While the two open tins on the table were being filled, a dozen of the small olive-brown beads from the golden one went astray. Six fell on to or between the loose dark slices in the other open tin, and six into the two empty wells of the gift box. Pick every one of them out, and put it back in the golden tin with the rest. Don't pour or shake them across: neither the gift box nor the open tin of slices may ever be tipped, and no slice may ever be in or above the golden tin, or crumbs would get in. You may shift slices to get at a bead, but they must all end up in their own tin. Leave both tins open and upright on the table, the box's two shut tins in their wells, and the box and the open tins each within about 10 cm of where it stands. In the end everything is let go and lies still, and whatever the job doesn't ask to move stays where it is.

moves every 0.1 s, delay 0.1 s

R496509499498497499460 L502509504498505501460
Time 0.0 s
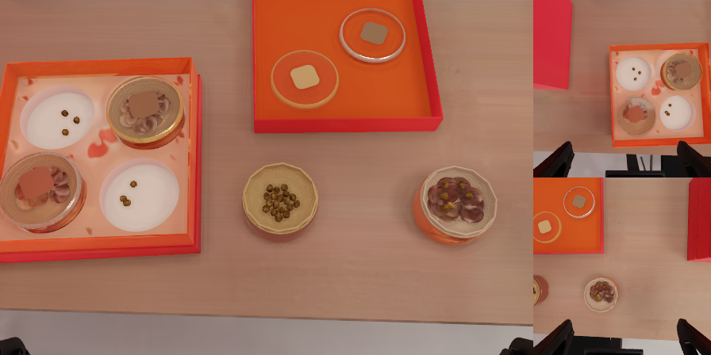C567 R589608323499588548600501499093 L412612323501590544600498500093

R492517498495495499460 L504519508496510503460
R482539497492492498460 L509542519493518504460
R475553496492489496464 L513559529492523506470
R470566495491487495474 L516571537492527506480
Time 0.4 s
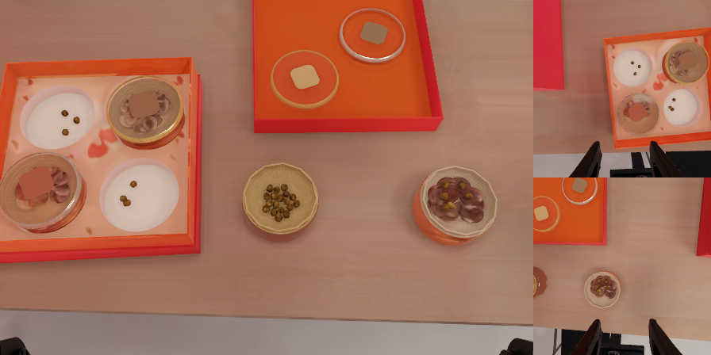C567 R585618322497592539600502504035 L413620324504593537600500491038

R470566498494488495492 L517573543494528507494
R471565502496488495500 L516572545496529507500
R471566504497489495500 L516572546497529507500
R475561506497490496500 L514568542498529507500
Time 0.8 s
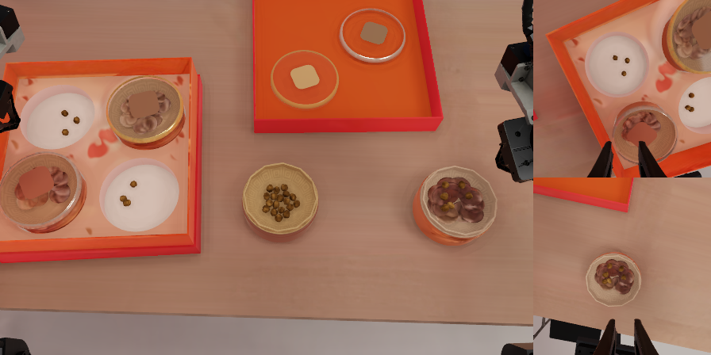C567 R573643317495597523598500521018 L419647333508598520593500464025

R478557508497491496500 L512564539498527506500
R485544510497493497500 L508547529499524505500
R490531510498493497500 L506534521499522505500
R495515510500496499500 L503515513500515503500
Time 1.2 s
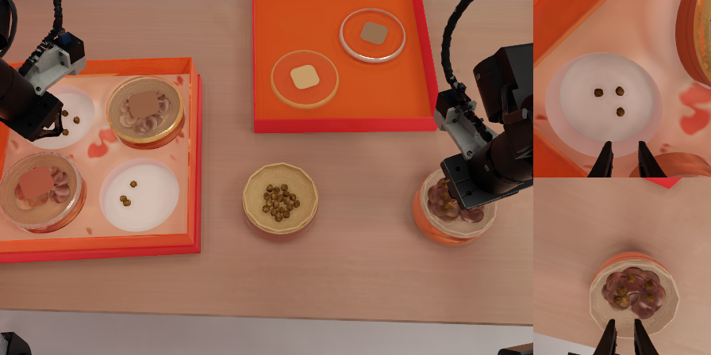C567 R566662316497599514595499532018 L422668342507599511581500441025

R498506506501497499500 L502504508501510502500
R499502502 L502498506501505501500
L502497506502503501500
R500502499 L502497506
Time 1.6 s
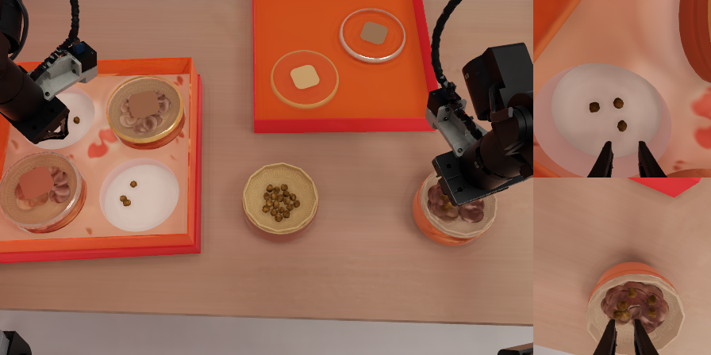C567 R565664318497599515594498533018 L422671343506599509575501434025

R500502499 L502497506
R500502499 L502497505
R500502498 L501498503
R500502498
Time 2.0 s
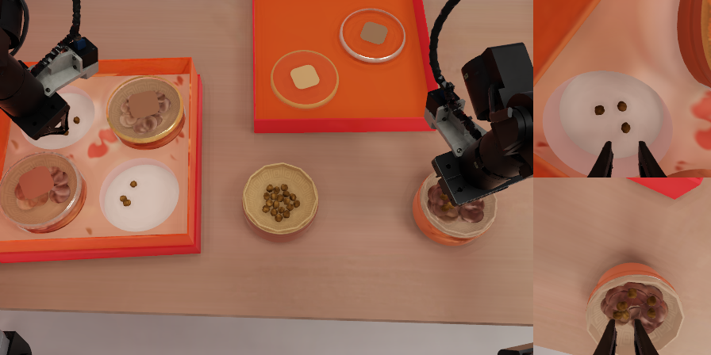C567 R565664318497599515594498534018 L422670344506599511574503433025

L500502499
hold
hold
hold
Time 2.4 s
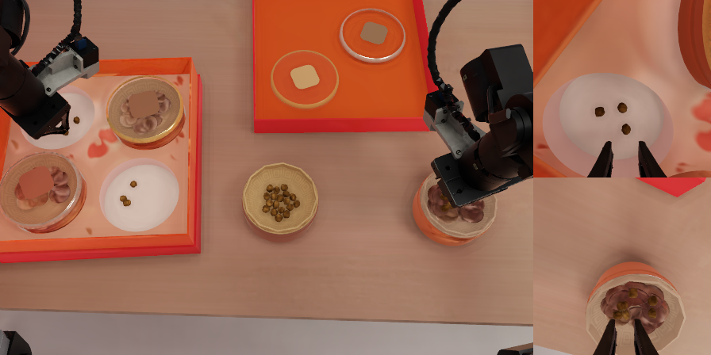C567 R565664318497599515594497535018 L422670344506599511574503433025

hold
R499508501497501500500 L500506500497500499500
R498515501493501499500 L500513501495500500500
R498520500491501498500 L500518499493500500500
R499518499491501499500 L500520495493500500500
R499508502496501499500 L500512495495500500500
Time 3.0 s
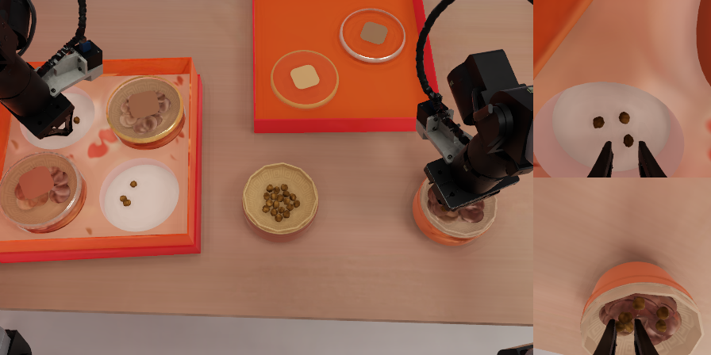C567 R565671316499600505593499536018 L422675345506600506574500433025

R500500504 L500505497
R500498504 L500501497
R500498504 L500501498
R499498504 L500501498
R500498504 L500501498
R500499504 L500501498
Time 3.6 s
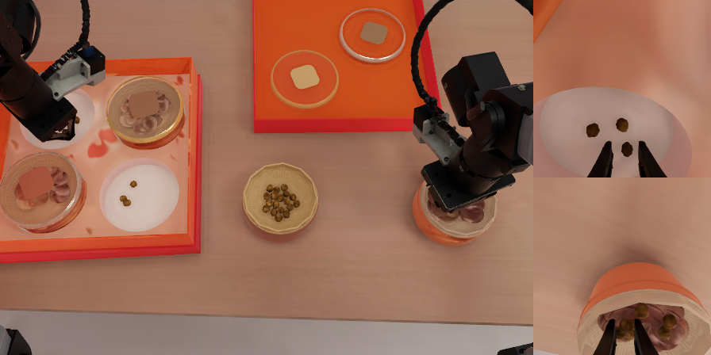C567 R565672316500600503593499536018 L422676345506600504574498433025

R500499504 L500501498
R500499503501502501482 L500501498499500500475
R500499502501502501482 L500501498499501500475
R499489503505501502488 L500491500503501500491
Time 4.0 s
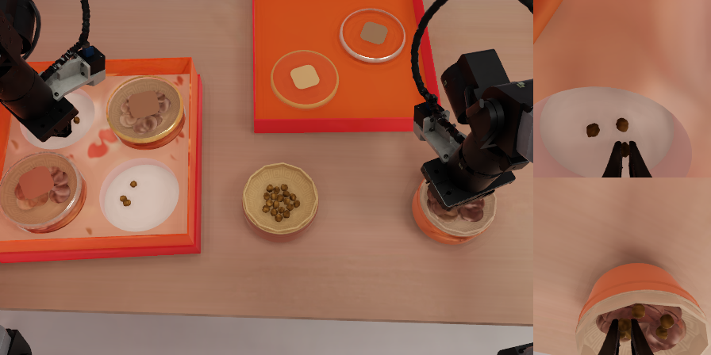C567 R565672317501600503594498535012 L422676345506600504574498432009

R498479505509501502488 L500481502506501500492
R498468507515500503488 L500470504510500499492
R498459508518500504490 L500458506513500499492
R499468505514500503490 L501464505511500499492
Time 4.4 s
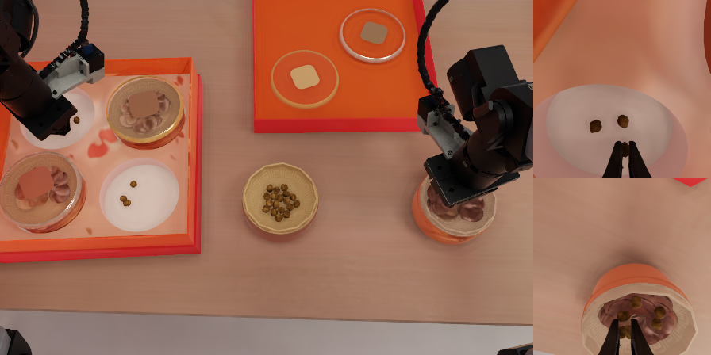C567 R565667319499599511594497534012 L422674345506600507573501432009

R499482502507500502490 L500476502508500499492
R500493500 L501487501504500499492
R500496499 L501491501503500499492
R500496500 L501491501503500499492
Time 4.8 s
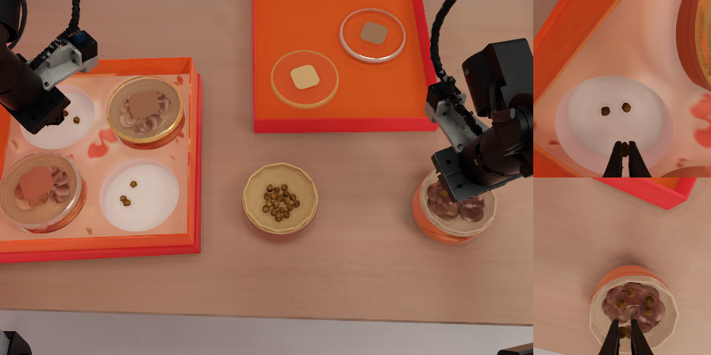C567 R565662320497598519594496534012 L422668346506599512573504432009

R500495500 L501491501503500499492
R499496500 L501491501503500499492
R499496499 L501492501
R499496499 L500495501
R500496500
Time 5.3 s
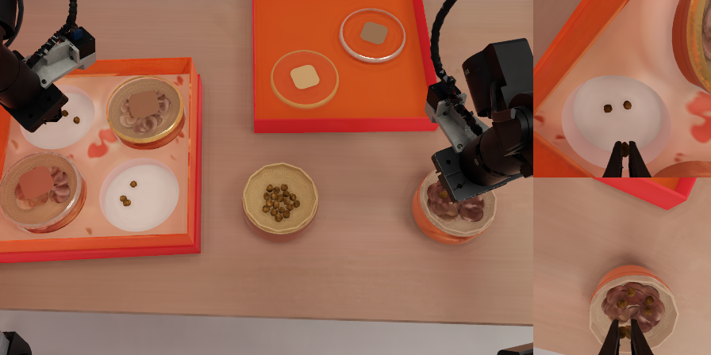C567 R565661320497598520594496534012 L422666346506599515573506432009

R499498500
hold
hold
hold
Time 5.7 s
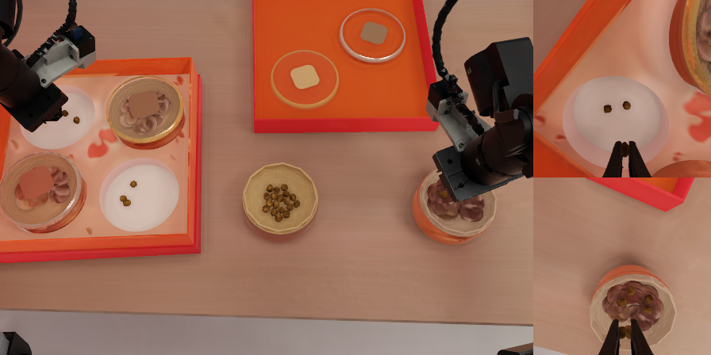C567 R565660320497598520594496534012 L422666346506599515573506432009

L506492497500498500492
L512482495499495499492
L534473485499491499492
L555466478500489499492
L571471469500486499492
L574478465499483499492
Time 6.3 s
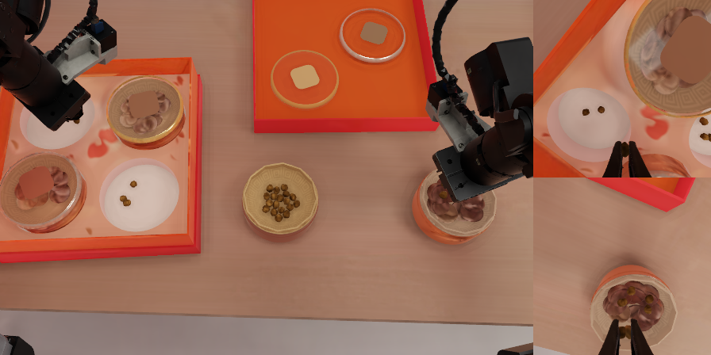C567 R564660320497598520594496534012 L436659342508598515575504434009

L571489466497479500492
L570496466497478500492
L569502469498476500492
L570507471499476500492
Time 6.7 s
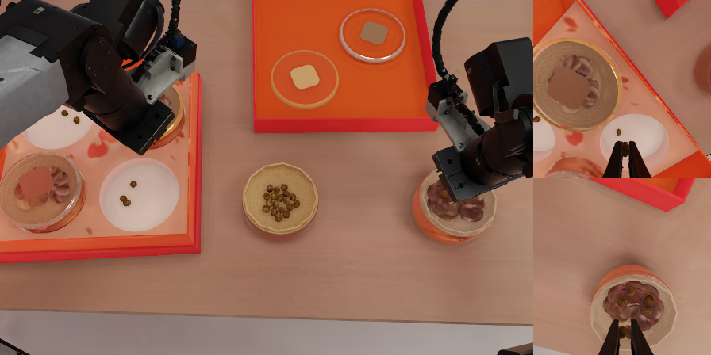C567 R564660320497598520594496534012 L464654329510599514580501440009

L570517474499476501492
L570525476499476502492
L560535480499476502492
L553541486501477501492
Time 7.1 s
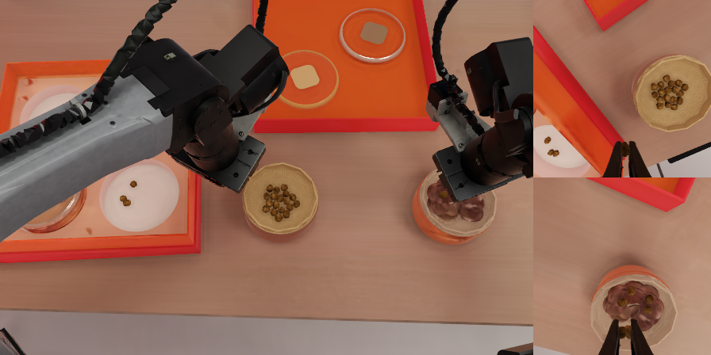C567 R564660320497598520594496534012 L490658317508599512587499451009

L532541496502479500492
L519536505504481499492
L507523511505485499492
L501516510504490501492
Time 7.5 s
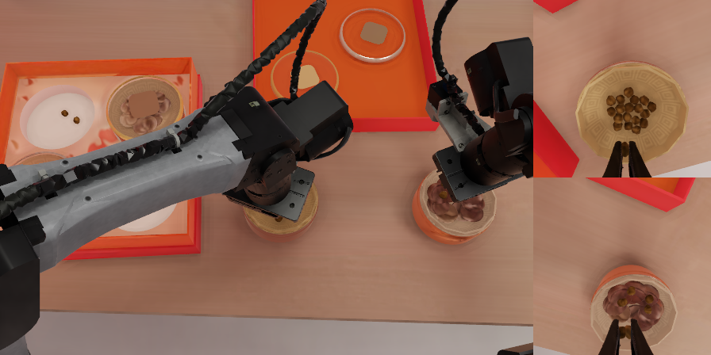C567 R564660320497598520594496534012 L502668312508599511593497464009

L498513508503493503492
L496513507503495504492
L496513506503496504492
L496512506503497504492
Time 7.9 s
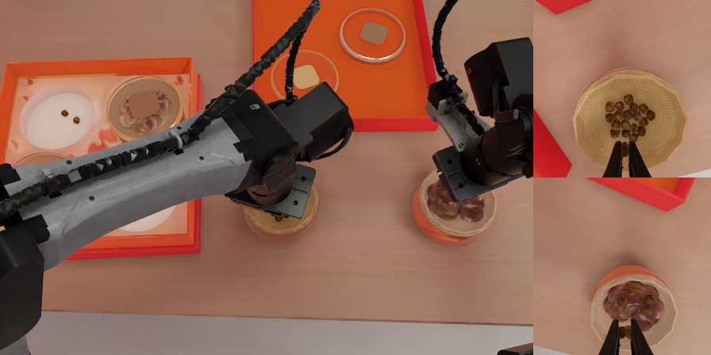C567 R564660320497598520594496534012 L503668314509599513595496469009

L495511505502498504492
L496508503501499503492
L497504501
hold
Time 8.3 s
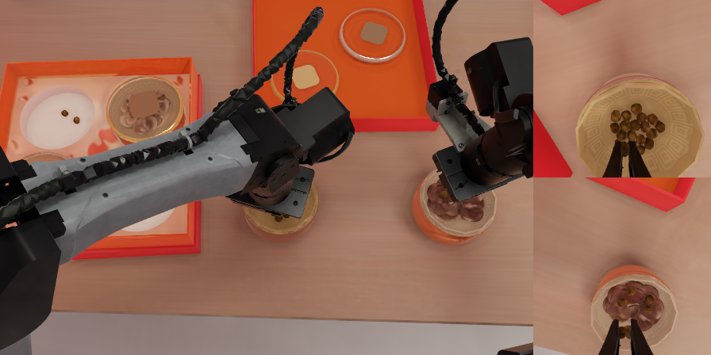C567 R564660320497598520594496534012 L502671315505599515596500471009

hold
hold
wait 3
R495499500 L500495500500500500517
R490498500 L500492500499500500517
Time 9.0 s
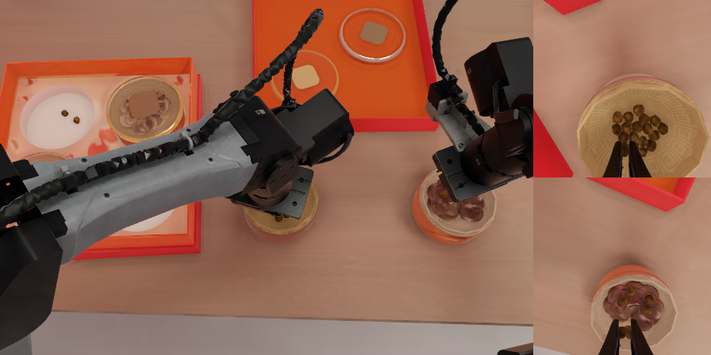C567 R564660319497598520594496534012 L502672315505599516596500471010

R476496499499501500490 L497481501500498500513
R464494499 L495470503501496499500
R452493500498503499490 L478458512502493499500
R446496500496505499490 L460448521503491498500
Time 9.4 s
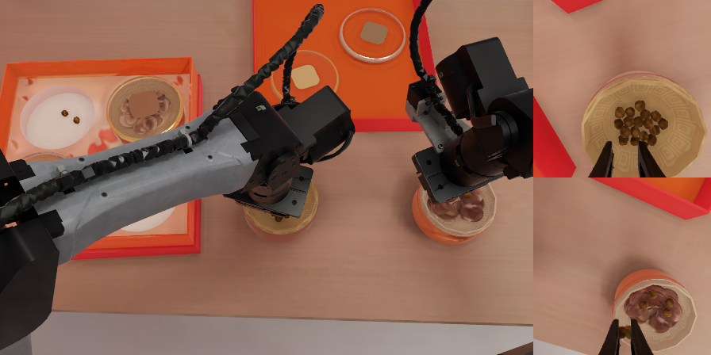C567 R555659319494598520593498536012 L501670315503599515596501472024

R444498499496507498490 L439448532504489498500
R444500498496508498490 L428454537504489498500
R445503498497508497490 L424468535503492500500
R445505499497508497490 L423483531501494501500
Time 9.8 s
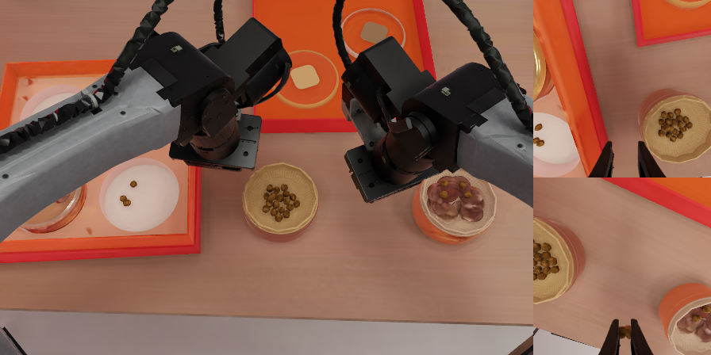C567 R534657318493598517593500536012 L483656327504598520599498488024

R448512499497508496490 L424493529501495502500
R450516500497507496490 L427496530501496500500
R463523500497507496490 L431498532503496499500
R473528501498506497490 L434499535504497497500
